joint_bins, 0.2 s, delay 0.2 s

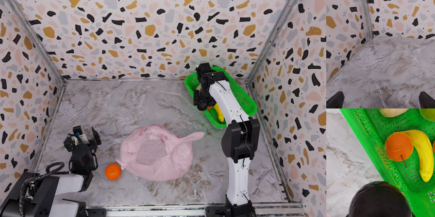R joints 12 126 121 -73 5 15, 469 -223 146, 23 -5 -97, -8 -100 3, 48. L joints -10 82 8 62 -31 0, 332 335 122, 91 37 -18, 36 -93 -9, 94. Camera -82 -14 924, 56 -2 -83, -2 -100 1

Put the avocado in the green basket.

104 135 120 137 120 81 17 128 128 128 128 128 128 255
